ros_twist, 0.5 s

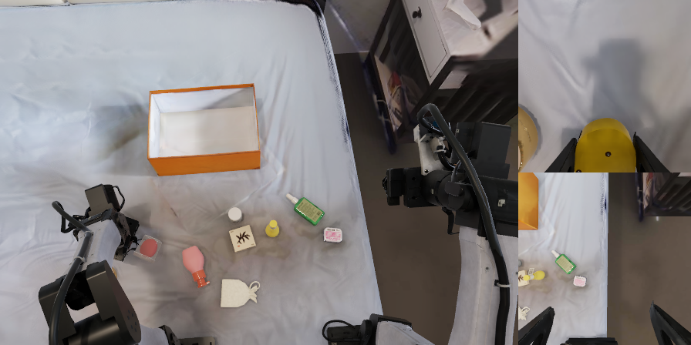R 279 -277 316, 47 0 -88, 1 -100 0, 92. L 274 368 15, 9 25 -96, 94 -35 0, 50. Camera 49 26 954, 39 -3 -92, -7 -100 0

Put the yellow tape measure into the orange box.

right_twist: {linear: {x: 0.000, y: 0.000, z: 0.000}, angular: {x: 0.00, y: 0.00, z: 0.00}}
right_gripper: {position: 0.092}
left_twist: {linear: {x: 0.036, y: 0.046, z: 0.105}, angular: {x: 0.01, y: -0.02, z: 0.00}}
left_gripper: {position: 0.009}
